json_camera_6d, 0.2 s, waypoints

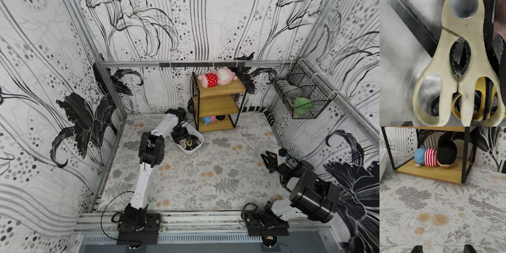R 421 157 856, -49 -55 68, 87 -37 32, 36. L -43 99 993, 22 67 71, 92 -38 7, 44. Camera 893, -1 -64 -77
{"right": {"position": [0.421, 0.157, 0.856], "rotation": [-0.068, -0.747, -0.662, 0.872, -0.367, 0.325], "gripper": 0.036}, "left": {"position": [-0.043, 0.099, 0.993], "rotation": [-0.314, -0.636, 0.705, 0.923, -0.377, 0.071], "gripper": 0.044}}

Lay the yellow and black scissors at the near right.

{"right": {"position": [0.420, 0.156, 0.856], "rotation": [-0.075, -0.745, -0.663, 0.868, -0.377, 0.324], "gripper": 0.036}, "left": {"position": [-0.032, 0.100, 1.003], "rotation": [-0.309, -0.659, 0.686, 0.918, -0.395, 0.033], "gripper": 0.045}}
